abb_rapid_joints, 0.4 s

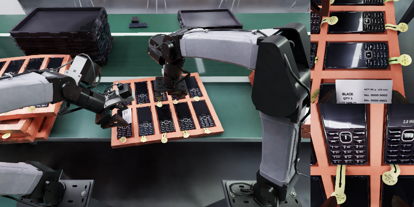R joints 40 118 98 -65 1 32, 318 -43 74, 6 4 -100, 13 -99 -4, 66. L joints -23 76 43 -32 36 51, 225 113 94, 9 -66 -74, -99 -14 1, 64. Camera -76 3 548, 61 1 -79, 0 -100 -1
T_ROB_R: MoveAbsJ [40.0,117.7,98.0,-64.9,1.1,32.3], vmax, fine, tool0;
T_ROB_R: g_MoveTo 66.2;
T_ROB_L: MoveAbsJ [-23.1,76.3,43.3,-31.8,35.6,50.7], vmax, fine, tool0;
T_ROB_L: g_MoveTo 64.4;

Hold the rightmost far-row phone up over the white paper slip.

T_ROB_R: MoveAbsJ [23.2,124.8,112.2,-72.5,1.6,13.3], vmax, fine, tool0;
T_ROB_R: g_MoveTo 71.8;
T_ROB_L: g_MoveTo 60.0;
